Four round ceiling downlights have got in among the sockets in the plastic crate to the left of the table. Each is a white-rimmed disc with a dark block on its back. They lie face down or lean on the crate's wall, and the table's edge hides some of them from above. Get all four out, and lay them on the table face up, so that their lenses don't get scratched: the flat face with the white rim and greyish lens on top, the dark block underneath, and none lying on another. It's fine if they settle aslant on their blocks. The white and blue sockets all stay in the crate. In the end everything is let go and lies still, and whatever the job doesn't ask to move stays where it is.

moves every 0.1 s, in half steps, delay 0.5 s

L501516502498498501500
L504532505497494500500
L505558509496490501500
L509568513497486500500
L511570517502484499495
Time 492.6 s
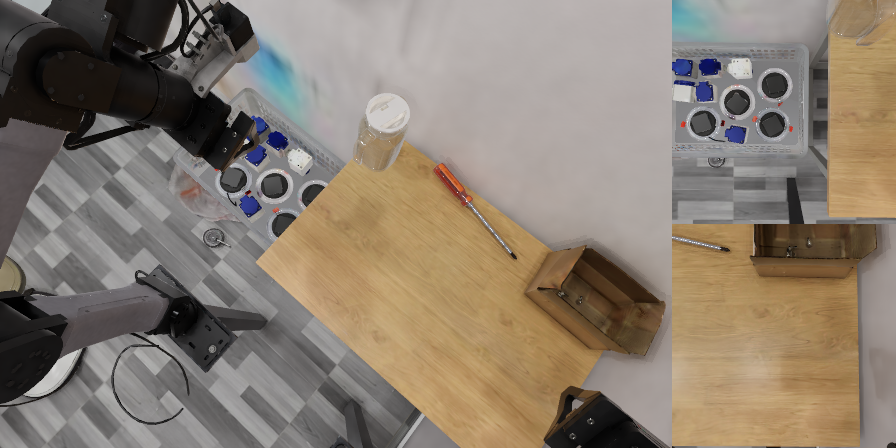C574 R568607227530588537575502434092 L464610316530590532575499434092

L514566522505482496495
L515564524506480495495
L515562527506480495500
L516564528507480496500
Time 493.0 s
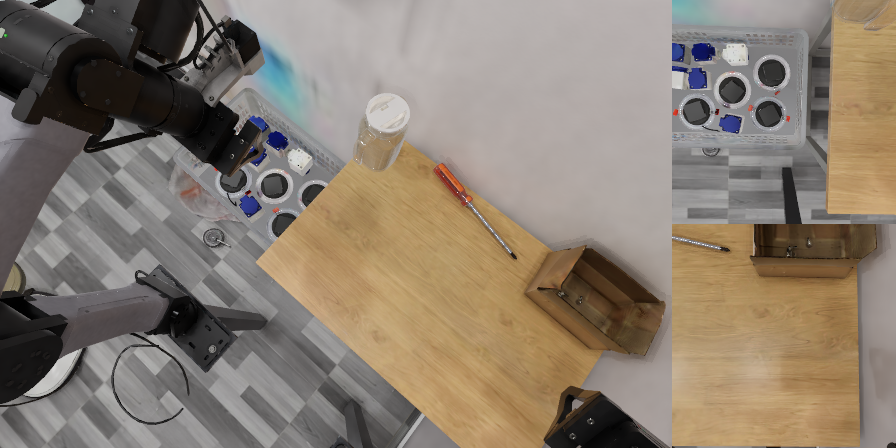C574 R568607227530588537575502434092 L464619316527592527577497436092

L516564528507480496500
L517570530505480496500
L516574531503478497500
L514580532502478499495
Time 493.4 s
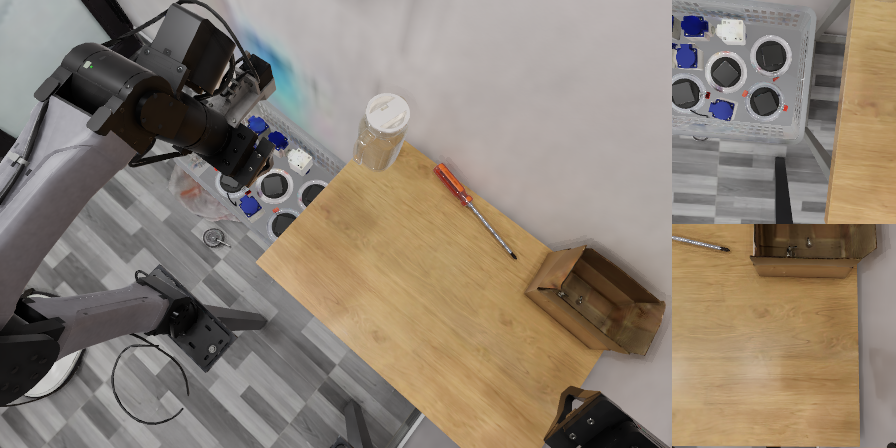C574 R568607227530588537575502434092 L465635316522595524582495443086

L513582534502480499495
L511582535502480499500
L510580536502480499500
L506580537502480499500
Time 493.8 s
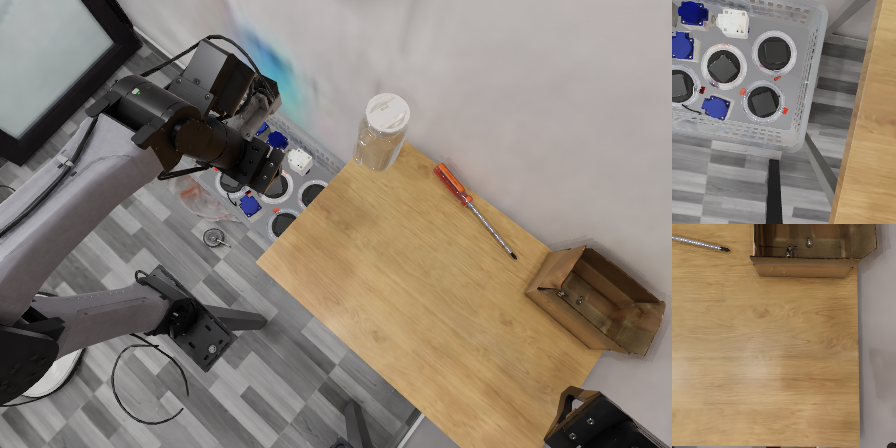C574 R568607227530588537575502434092 L466648318520595524586495450086

L502580540500478500500
L500582540500478500500
L494582542501478502500
L488582542501478502495
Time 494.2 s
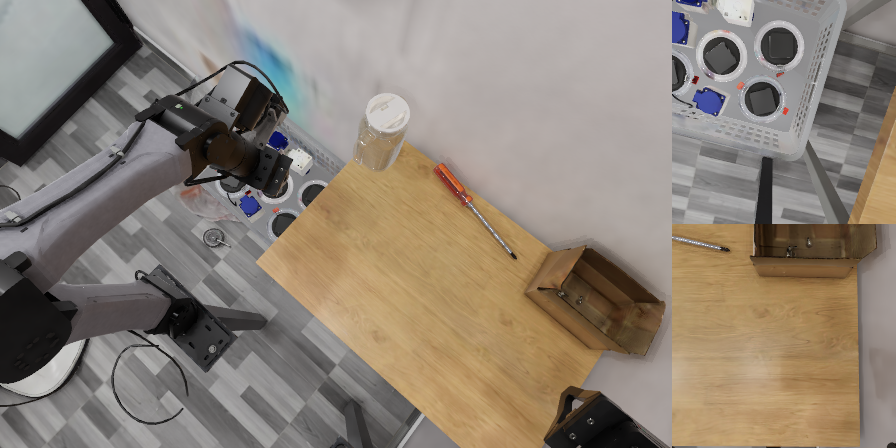C574 R568607227530588537575502434092 L467662321516596522590494458081

L488582542501478502495
L488582544501478502500
L485584544500478503500
L482582544500478503500
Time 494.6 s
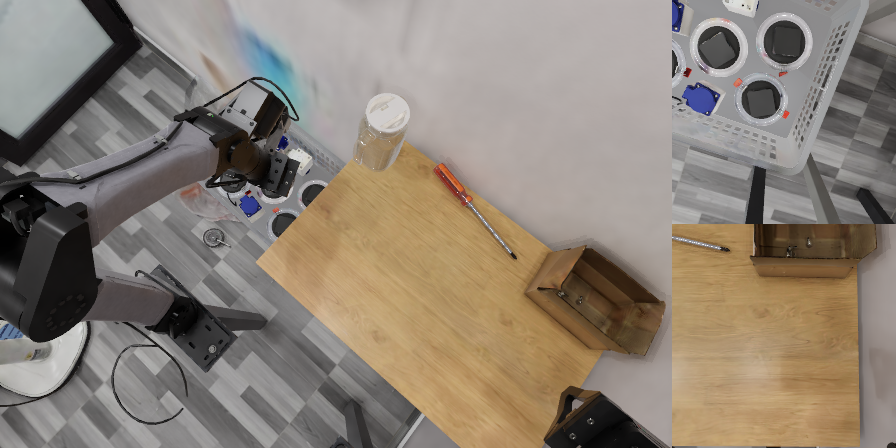C574 R568607227530588537575502434092 L467674324514597520593494464081

L481580545500478503500
L482576550501480502500
L483572554501480502500
L485570563503480500500
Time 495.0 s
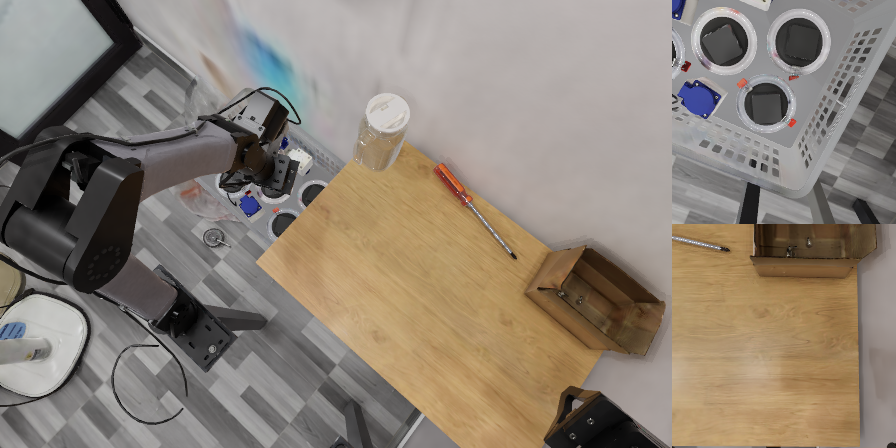C574 R568607227530588537575502434092 L466688328511598518596495473077

L484568564504480502500
L481570561503480503500
L477572556501480504500
L476574555500480503500
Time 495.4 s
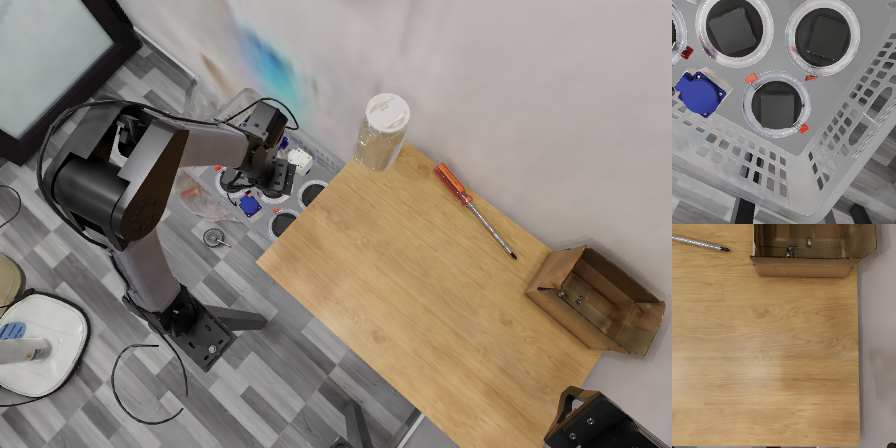C574 R568607227530588537575502434092 L462703331506599514598496482077

L474576553498480504500
L473578549498480504500
L474578546497482505500
L473580542497482505500
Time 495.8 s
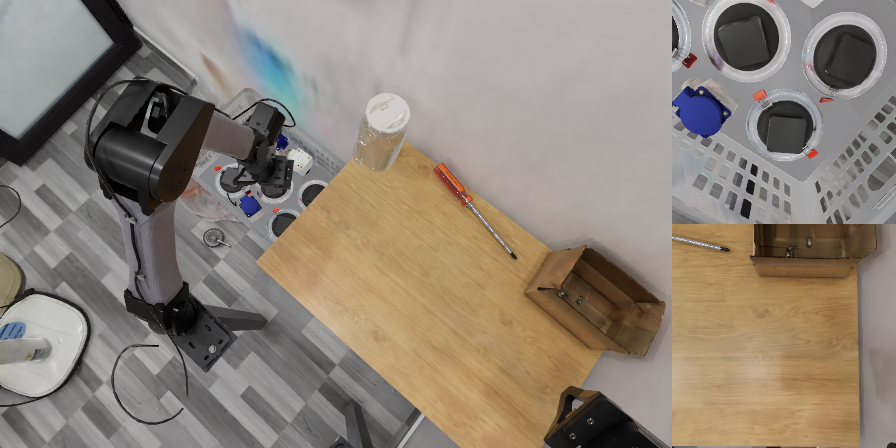C574 R568607227530588537575502434092 L459715338505599512600497491077

L471580540495482507500
L477556525497486505500
L479552518497488505500
L481550511497488505500
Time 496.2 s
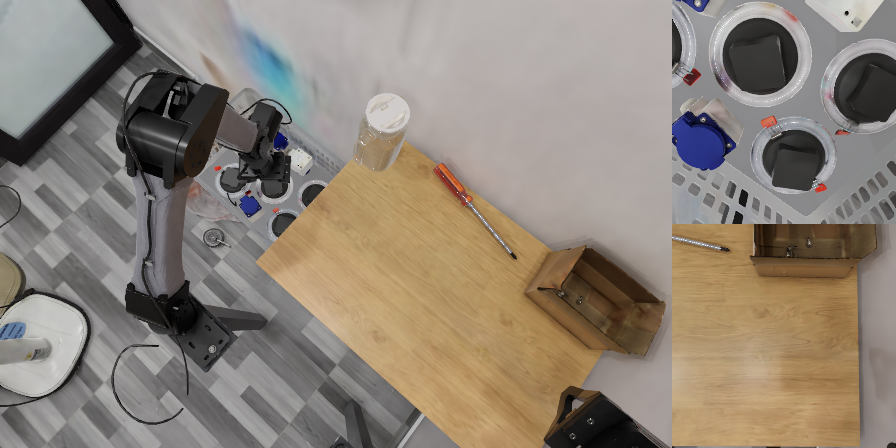C574 R568607227530588537575502434092 L456728345503599511600497500077

L482558516497488505500
L482546507494490505500
L483538501495492504500
L486534502497494505500
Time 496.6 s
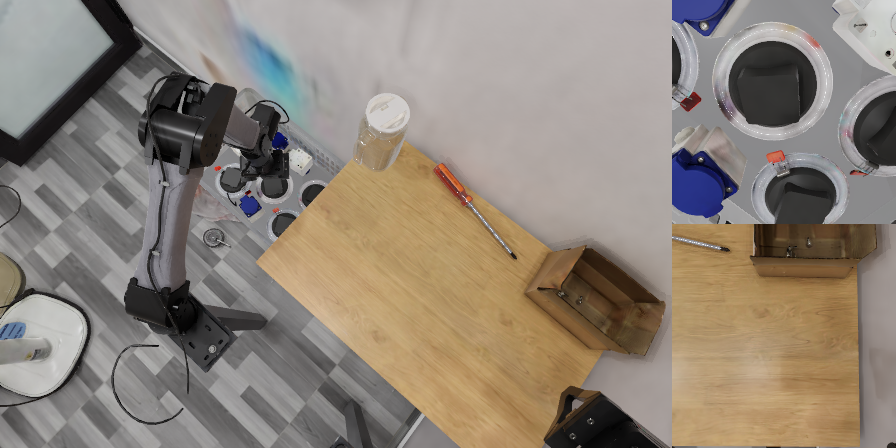C574 R568607227530588537575502434092 L453739351501600509600498506077

L486536499497496505500
L486536496497496505500
L488534495497496505500
L489530499498496504500
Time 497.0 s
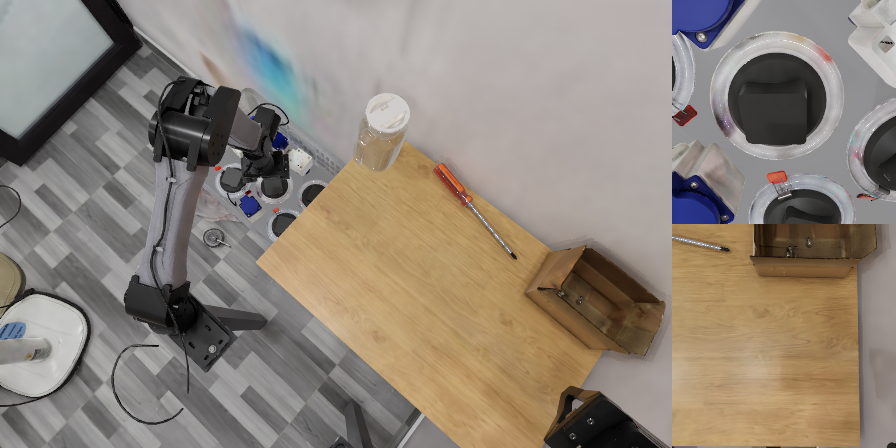C574 R568607227530588537575502434092 L452746354500600509600499510077

L488528502
L488528502
L487524500498496504500
L487520498498496504500
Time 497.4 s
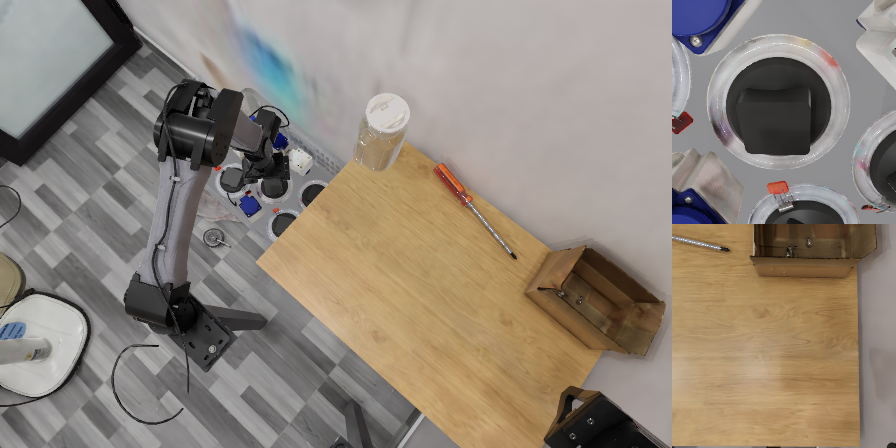C574 R568607227530588537575502434092 L452749353500600508600499510077

L487516498498496504500
L487514498498496504500
L487514498498496504500
L487514498497496505500
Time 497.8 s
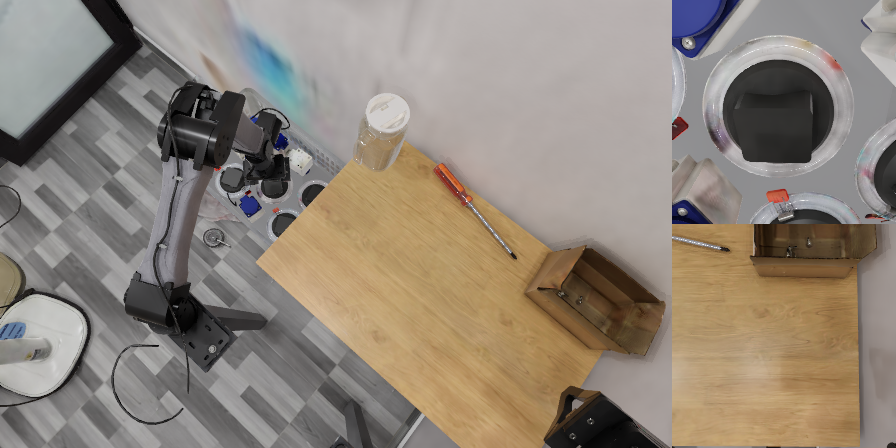C574 R568607227530588537575502434092 L452752354500600508599499510077

L487514498497496505500
L488514495497496505500
L487514490495496504500
L485514489495496504500
L485514489495496504500
L485514489495496504500
L487516488495496504500
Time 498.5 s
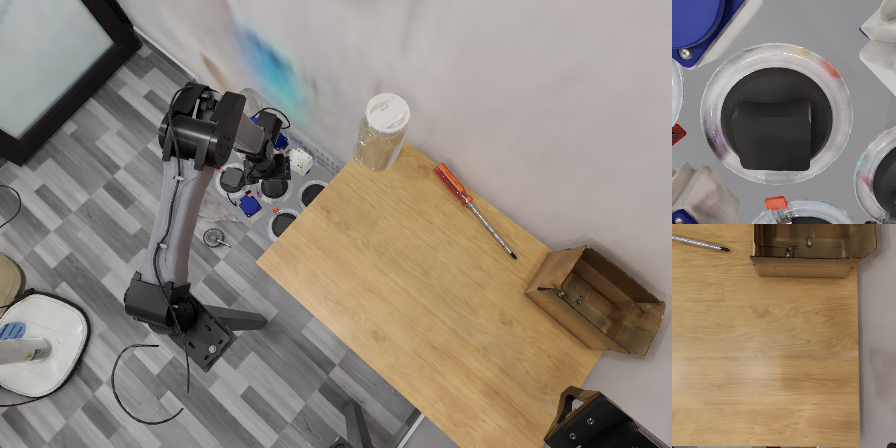C574 R568607227530588537575502434092 L452752355500600509599499510077

L487514488495496504500
L488514489495496504500
L489512491495496504500
L489510491495496504500
L491510492495498504500
L489510493
L489510493
L490510495
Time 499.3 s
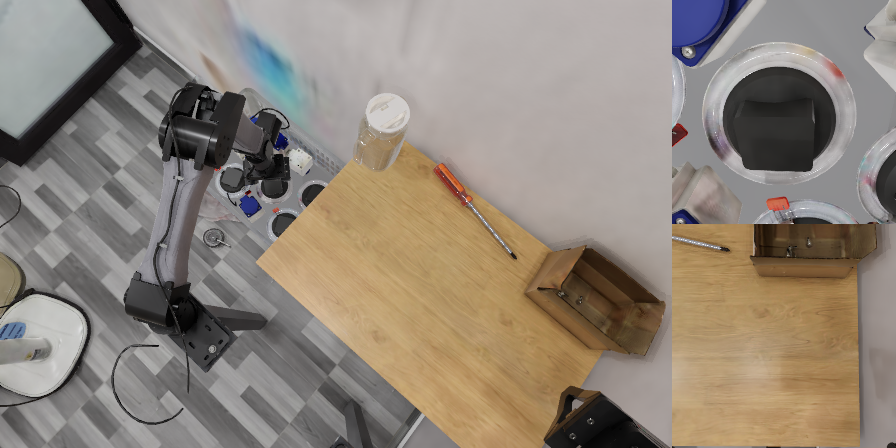C574 R568607227530588537575502434092 L452753355500600509599499511077

L492510494
L492510494
L492510494
L492510494
L492510494
L492510494
L492508494
L492508494
L494504492
L495502494
L495502494
L495502494
L495502494
L495502494
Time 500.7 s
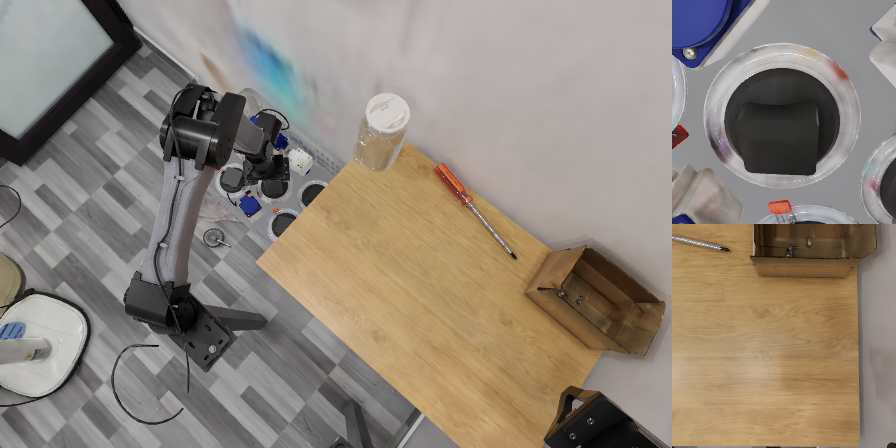C574 R568607227530588537575502434092 L451754355499600509599500511077

L495502494
L494502492
L495502491
L498502491
L498502491
L499502493
L497516497
L497528503
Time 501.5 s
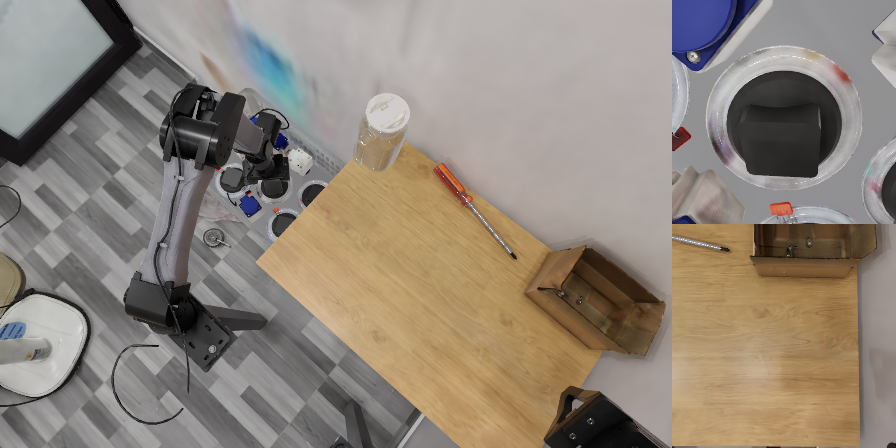C574 R568607227530588537575502434092 L451754355499600509599500511077

L497548508
L495560510
L495566504
L497564500
L498550494
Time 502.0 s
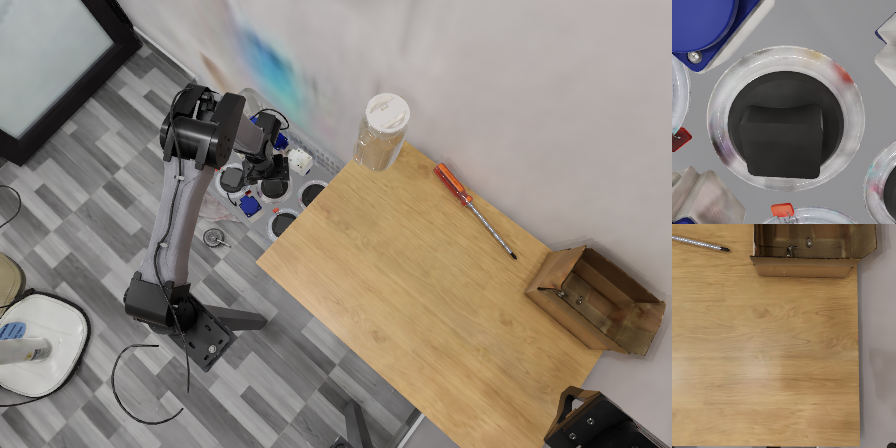C574 R568607227530588537575502434092 L451756356499600509599500511077

L499538498
L499528498
L500526503
L499518498
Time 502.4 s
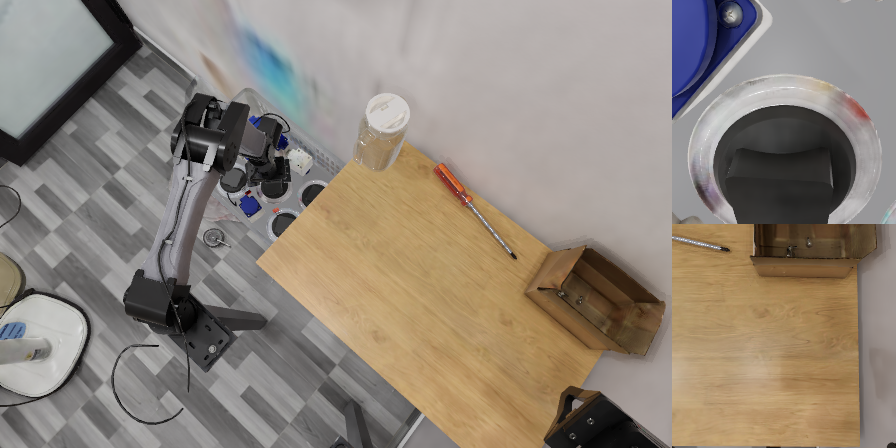C574 R568607227530588537575502434092 L451765358499600509599500513077

L499510496
L498502494498502501491
L498502494498502501491
L498502494498502501494
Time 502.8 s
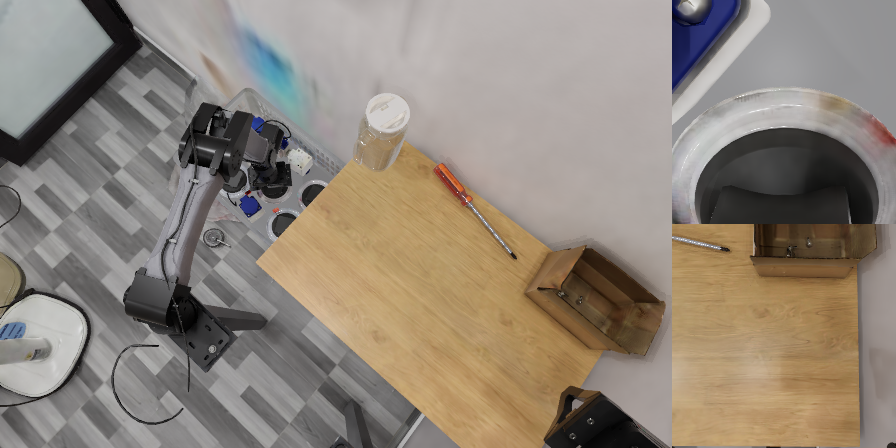C574 R568607227530588537575502434092 L450772358499600508599500513077

L498504491
L498504491
L498504491
L498504491498502501460
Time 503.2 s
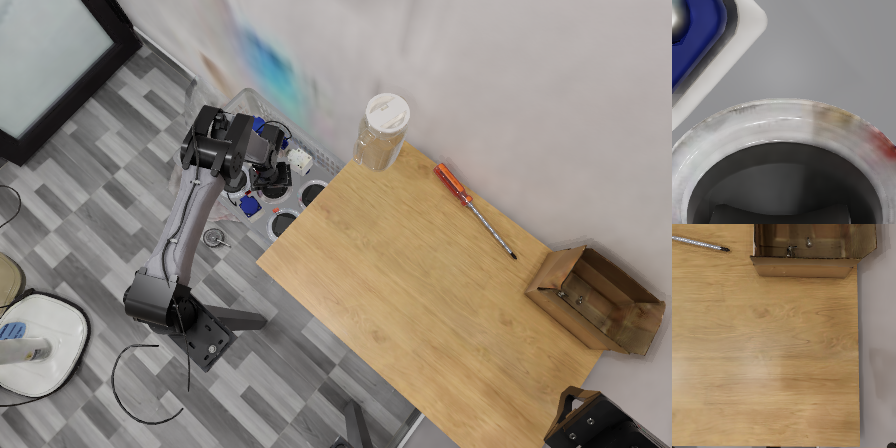C574 R568607227530588537575502434092 L450773358499600508599500513072

L498504491498502501460
L497506487498502501460
L500508484498502501460
L501508483497502500460
L500510484498504501460
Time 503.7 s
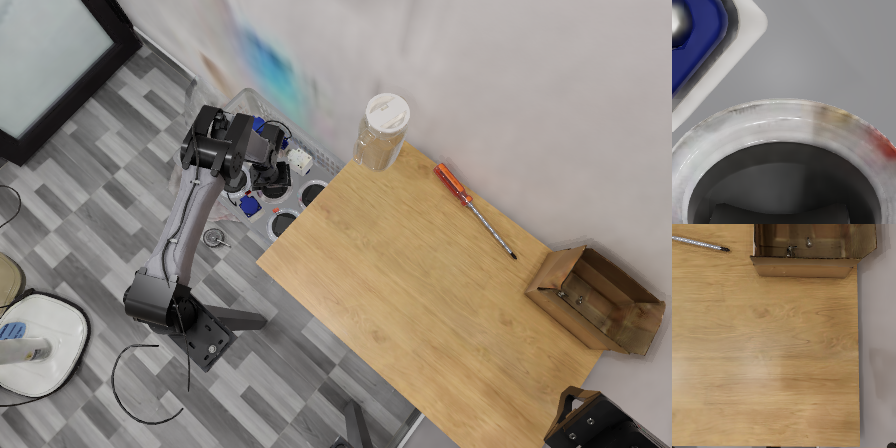C574 R568607227530588537575502434092 L450773359498600508599501513062

L504496486
L508484491
L513462494
L516438500
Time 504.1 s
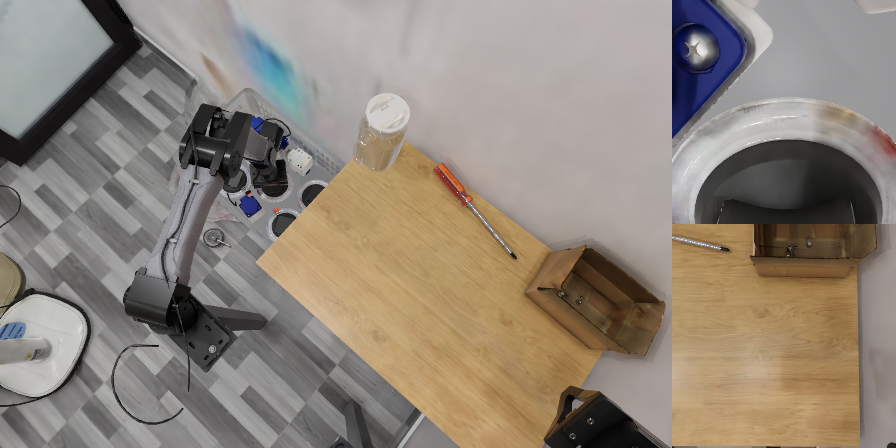C574 R568607227530588537575502434092 L450772359498600508599501513053

L517410504499502498490
L523384517
L529364528509500492490
L533360527512498487490
L534368513513498481490
L537378503513496476490
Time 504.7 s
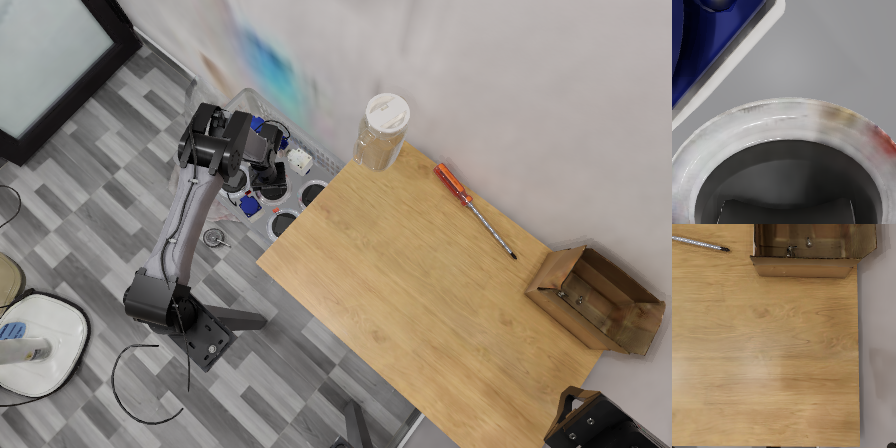C574 R568607227530588537575502434092 L449771356497600505599502513053

R491504508504498499500 L541384499515496471490
R482510516507494499500 L544382502517494467490
R470514526513492497490 L547378512521494463490
R460504537522490492490 L548374517523494462490
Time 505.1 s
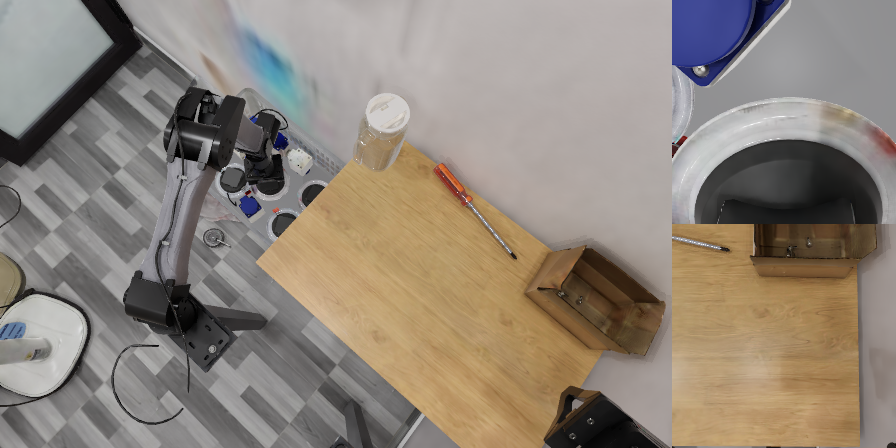C574 R568607227530588537575502434092 L449756356497600505599502514053

R457500545531488490488 L548374517523494462490
R456498550533488490493 L544376512523494462490
R457500555533488490489 L543376508521494463490
R458500559536488490492 L542376506521494463490
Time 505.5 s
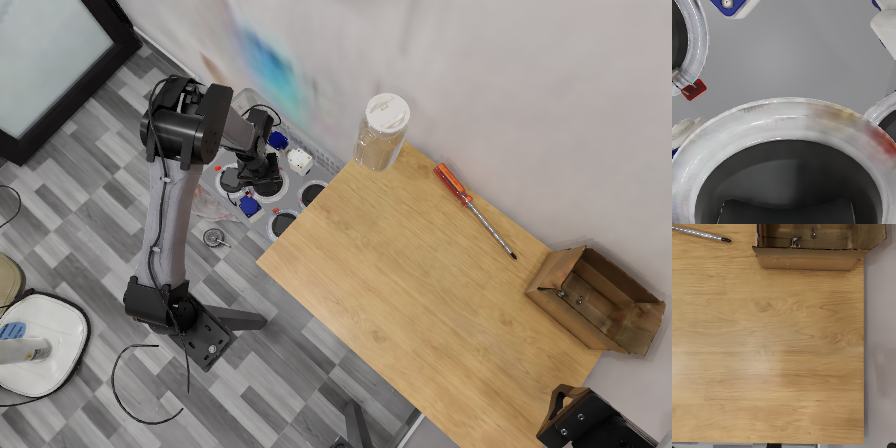C574 R566612228527589536577503436088 L451741349505600506598494518053

R460500558536488490489 L542376503521494463490
R463496558538488492493 L542376503523494462490
R461494559538488492492 L541376499520494462490
R460494561539486493495 L540376498520496462490
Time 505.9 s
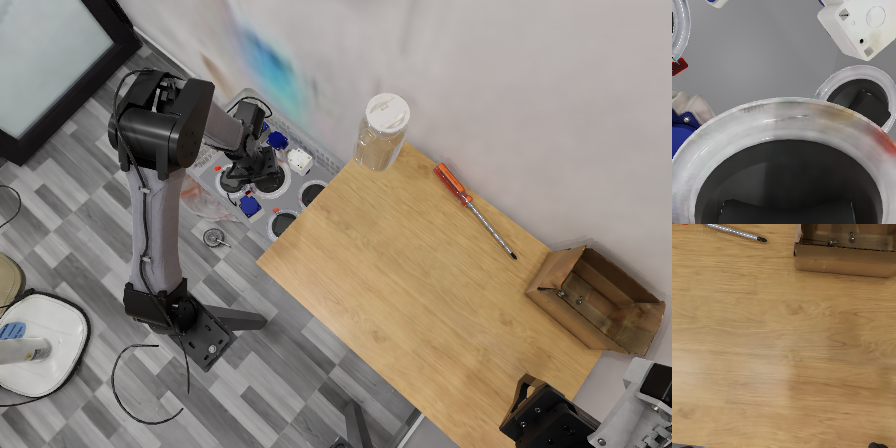C574 R558616233525585546582507442073 L454726346516598512596482522053

R457494560539486493500 L541376496520496462490
R460490561539486496500 L539376490520496462490
R460488561540486498500 L540380485517496462490
R460488561540484498500 L540382479514498461490
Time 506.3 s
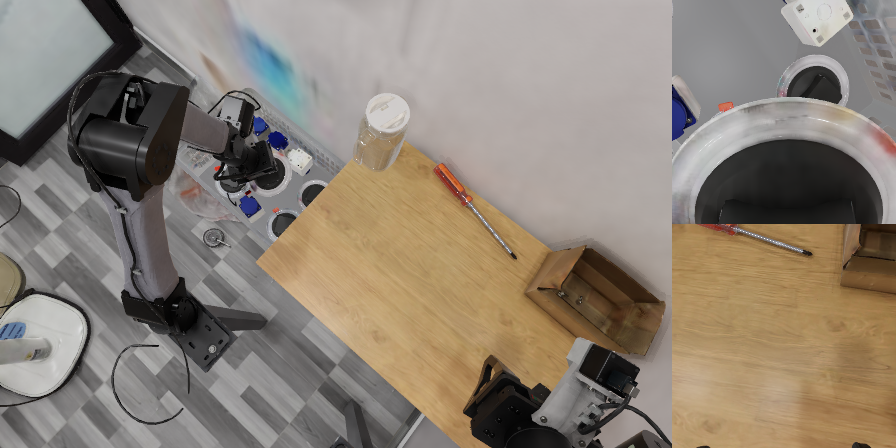C574 R550621238523580556585511449062 L456714344525595517593472525053

R457488560540484500500 L539382475514498461490
R454484560541482499500 L541384468512498461490
R454482563543482501500 L540386461510498463490
R453480561543482501500 L542388459510500463490
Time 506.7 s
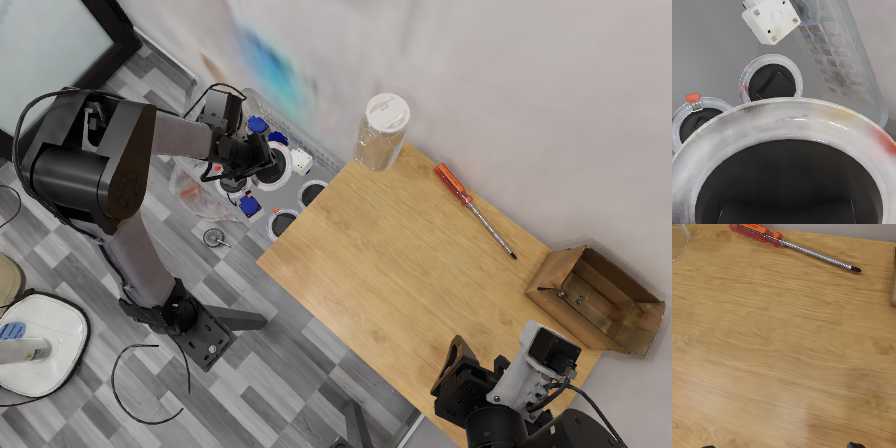C574 R542627246517572568590517460058 L459697342536590526587457526053

R453478561541482502500 L543392458512502461490
R453476561542482503500 L545394457512502461490
R451474560542480503500 L548396454512504461490
R451478560541480505500 L549396453512506461490
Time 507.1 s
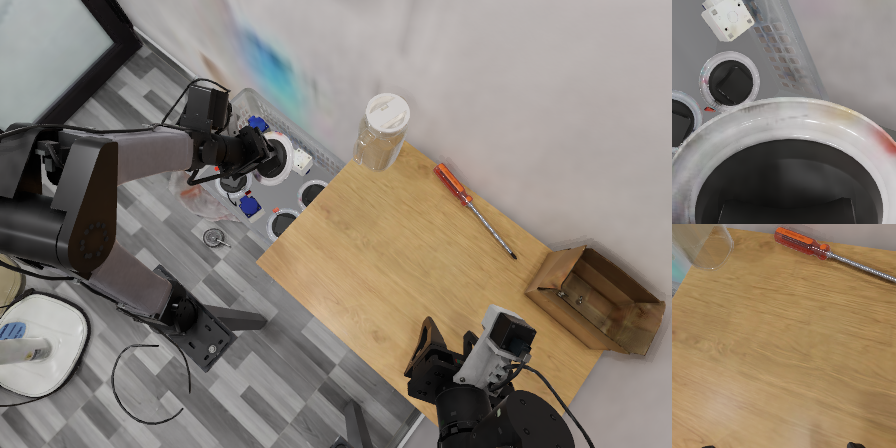C574 R535632251510565575593522469058 L461684339545584532580447527053

R450480561539478506500 L554398452513508460490
R450482561539478509500 L555400448512508458490
R447480561539476509500 L559404442510508460490
R446476559540476510500 L560404441512510458490
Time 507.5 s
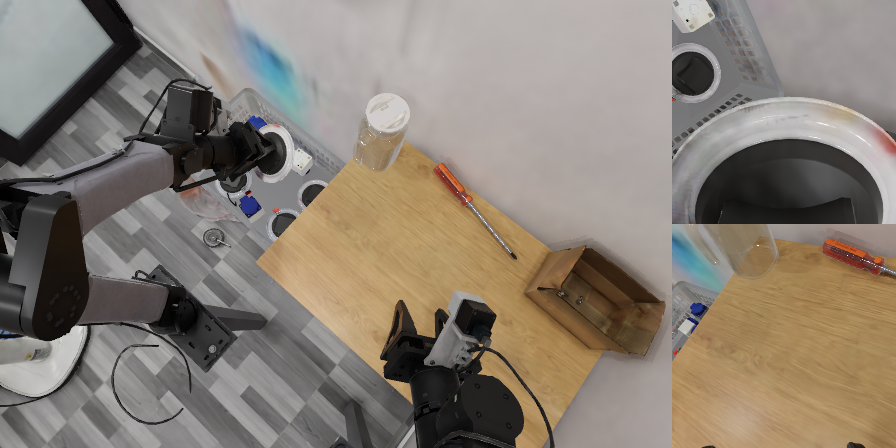C574 R527636258500556583594527481058 L464671335553576538571436529053

R444474558542474509500 L562410437512510458490
R444474558542474509500 L563414436512512458490
R447470555541476508500 L566418436513512457490
R452464554541480508500 L570416440516512457490
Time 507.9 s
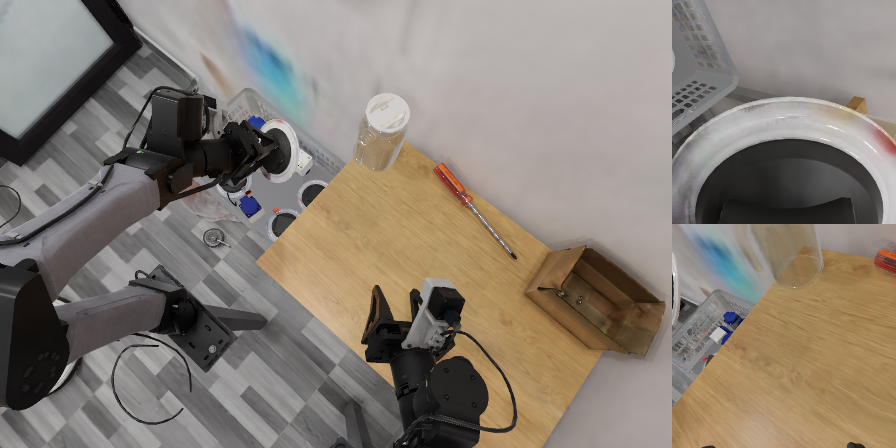C574 R518642266488547588594533496058 L469657329563565542560425527053

R456458553538482507500 L571416442518512456490
R459460553535484507500 L568416444521510456490
R462462554532488507500 L564416448521506456490
R466460558531490505500 L562412450522504455490
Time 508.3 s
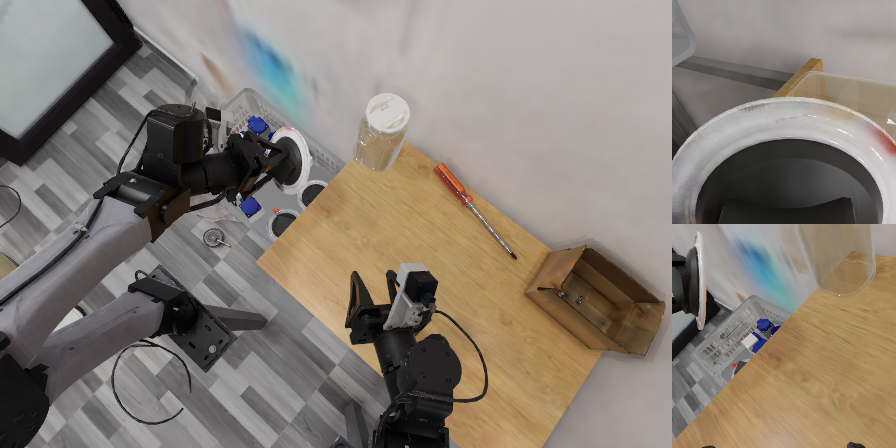C574 R510647273475538589592538510058 L476650319571557541550418527053

R471452564529494504500 L545418472522500461490
R477442572528498502500 L526426494521498469490
R480440575527502501500 L512434508520496475490
R483448572524504501500 L506440508522498476490
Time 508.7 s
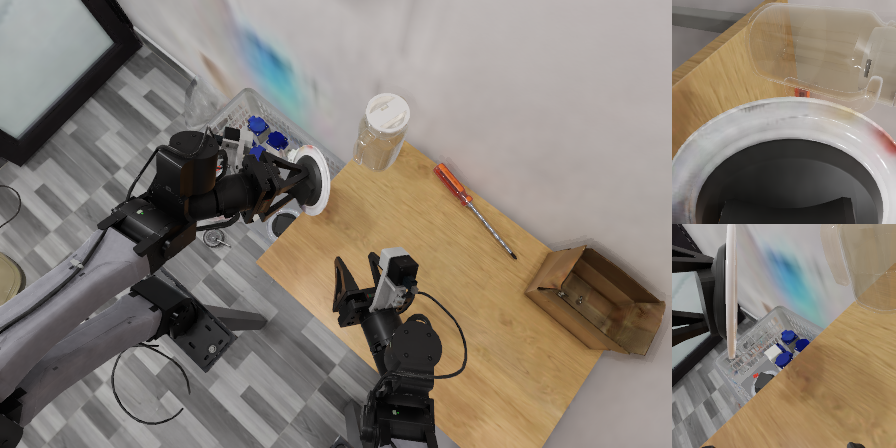C574 R504650279467530590590540519058 L486646307581547536540412525053

R493458553518506500500 L508442503522502479490
R500462537517506501500 L507458499517504483490
R505460525516506500500 L506470498512504487490
R504460523516504500500 L506480498511504491490
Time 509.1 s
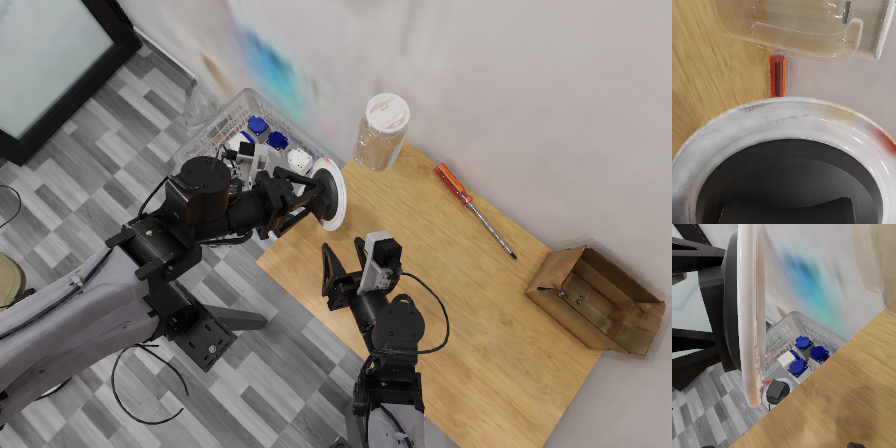C574 R500651286463527589588540524058 L491643303584541535534409525053

R503462521516504500500 L505486496508504494490
R503462521514504501500 L505490496506504495490
R503462521514504501500 L503492495506504495490
R503462521514504501500 L503492495506504495490
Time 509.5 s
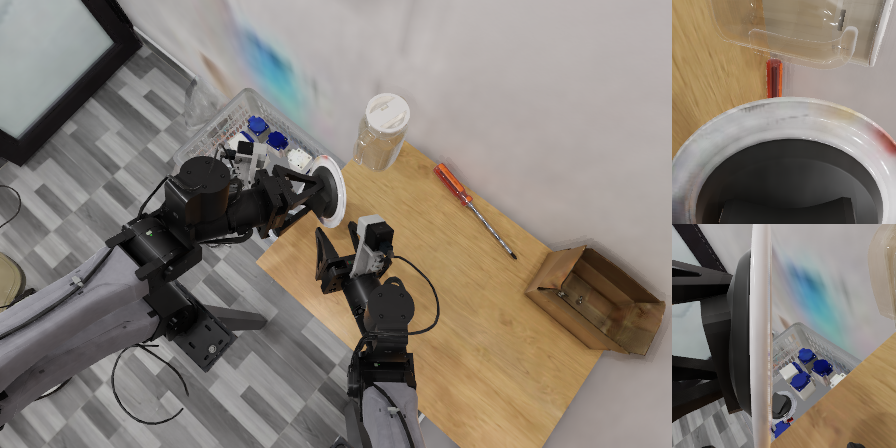C574 R498650291464524590588539525058 L491643303584540536533409526053

R503464521514502501500 L505486496508504494490
R498466520513500502500 L505482496509504492490
R493476514510498502500 L505478496511504491490
R494482508507498502500 L506476498512504490490
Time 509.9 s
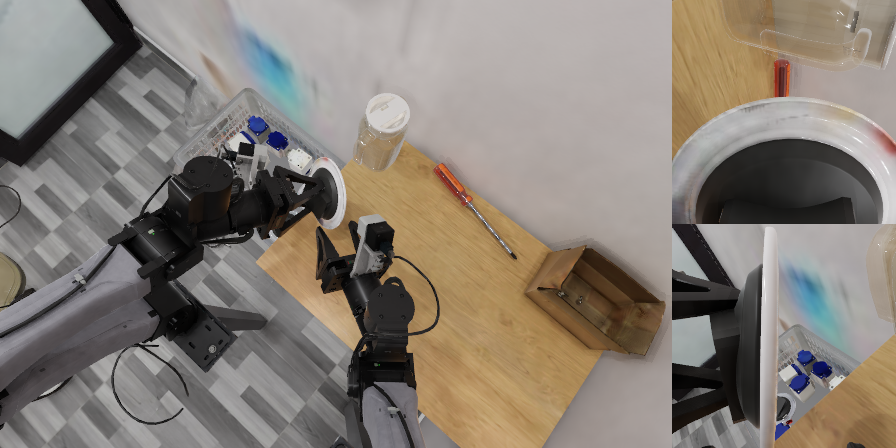C574 R498650291464524590589539525058 L491645303583543535535411528053

R494484508506498500500 L506474498512504490490
R494482508506498500500 L506474498512504490490
R495482510506498500500 L506474498512504490490
R495482510506498500500 L506474498512504490490
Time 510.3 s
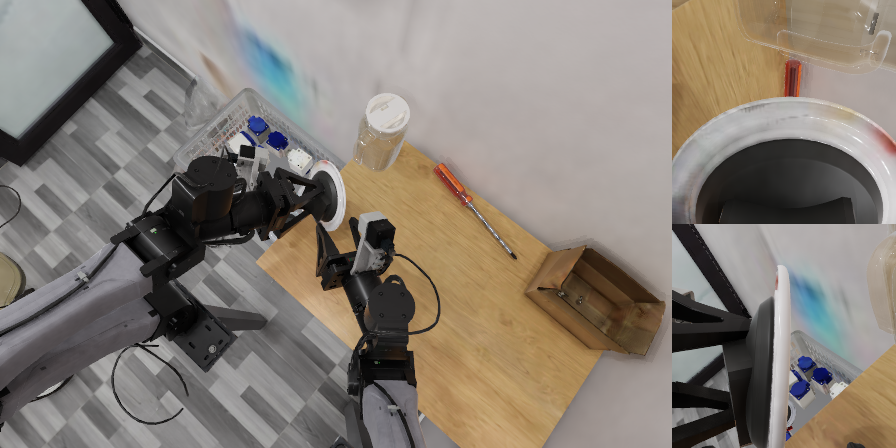C574 R498648292464522591589539526058 L491647303582545535536412530053

R495482510506498500500 L506474498512504490490
R497484508506498500500 L506474498512504490490
R497484508506498500500 L507472499512504490490
R495486507 L508470501512502490490
R497488505 L507478502509502492490
R497488505 L506484500506502495490
R497488505 L504488502505502496490
R497488505 L506488500505502496490
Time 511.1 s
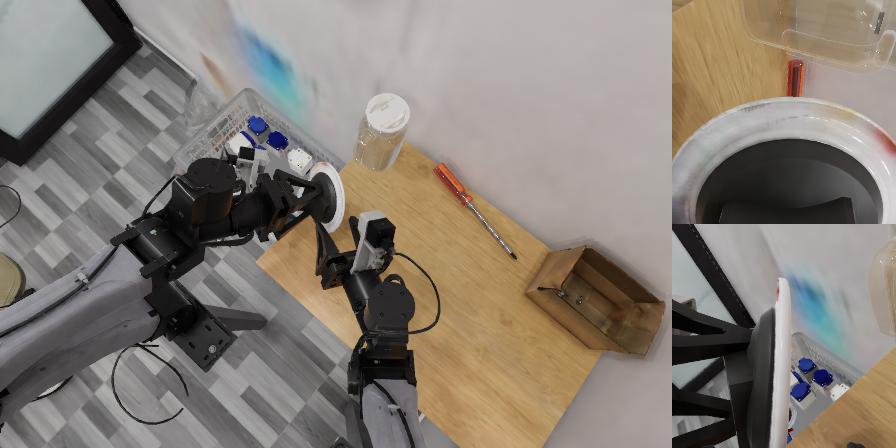C574 R498647292464521591588539526058 L490647302582545535536411529053

R497488505 L504488502505502496490
R497490505 L506488500505502496490
R497494503 L506488500505502496490
R496496501 L506488500505502496490
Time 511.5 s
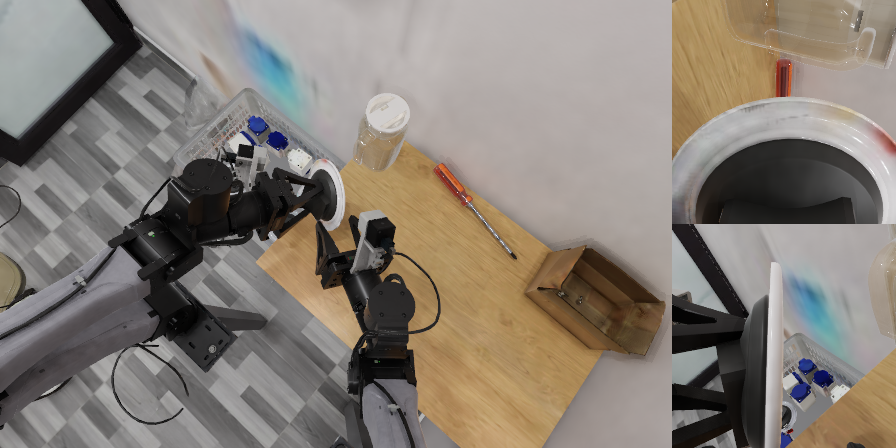C574 R498647293464521591588539526058 L491645303583542536534410527053

R496498501 L504488502505502496490
R496498501 L504488502505502496490
L506488500505502496490
L506488500505502496490
L506488500505502496490
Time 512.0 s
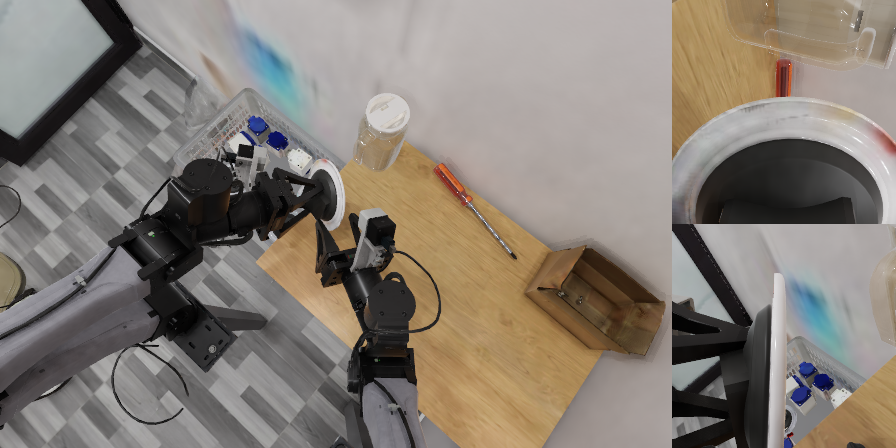C574 R498646293464520591588538527058 L491645303583542536534410527053

L506488500505502496490
L506488500505502496490
L504488502505502496490
L504488502505502496490
L506488500505502496490
L506488500505502496490
L506488500505502496490
R503494497501498504466 L504488502505502496490
